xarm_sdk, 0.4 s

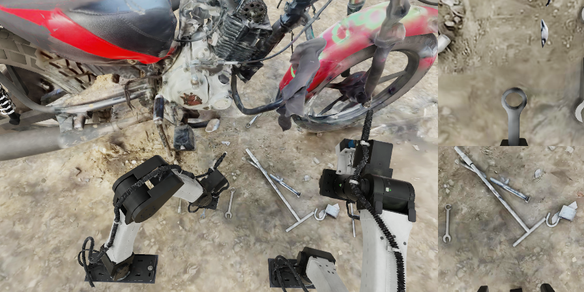R 201 -308 423, 47 -1 -88, -14 -99 -6, 35. L 260 33 92, 26 -9 -96, -22 -97 3, 6. Camera -84 -5 1048, 53 0 -85, 3 -100 2
right.set_servo_cartesian([200.5, -308.3, 422.5, -176.0, -27.8, -9.8])
right.set_gripper_position(319)
left.set_servo_cartesian([259.8, 32.7, 91.8, 178.2, -15.7, -12.3])
left.set_gripper_position(58)

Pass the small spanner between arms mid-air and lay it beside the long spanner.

right.set_servo_cartesian([199.8, -318.6, 418.1, -180.3, -27.0, -7.5])
right.set_gripper_position(328)
left.set_servo_cartesian([302.5, 38.7, 59.4, 180.2, -14.1, -8.4])
left.set_gripper_position(0)
